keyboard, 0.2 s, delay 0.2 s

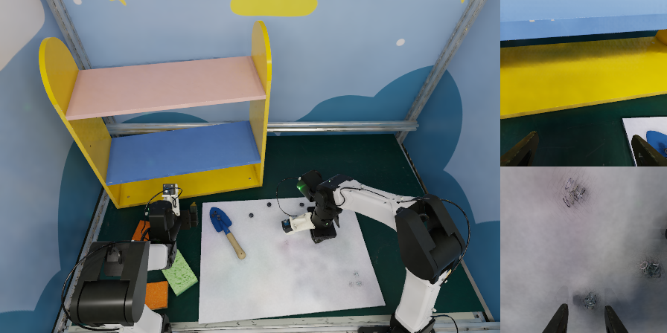R 220 844 422, 0 100 -1, -9 1 100, 32. L -214 808 504, 1 46 89, 100 -3 0, 92. Camera 875, 1 77 64, 100 -2 0

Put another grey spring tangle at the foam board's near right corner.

R> f3 w1
